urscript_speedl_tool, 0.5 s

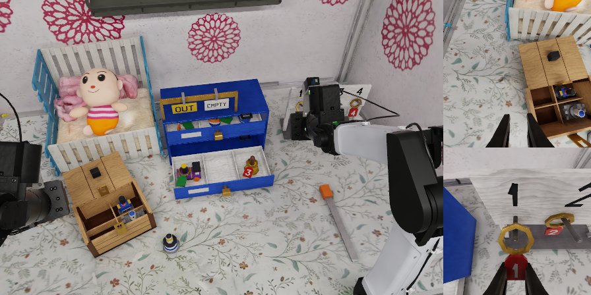R 212 636 640, -4 62 79, 100 0 5, 21. L -343 583 363, -21 79 57, 94 -1 35, 21. Camera 745, 0 76 66, 100 0 0

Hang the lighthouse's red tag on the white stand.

speedl(in_tool([0.000, -0.001, 0.001, 0.00, 0.00, 0.00]), a=5) # right
rq_move(160) # right
speedl(in_tool([-0.009, 0.022, -0.008, 0.01, -0.06, 0.00]), a=5) # left
rq_move(152) # left
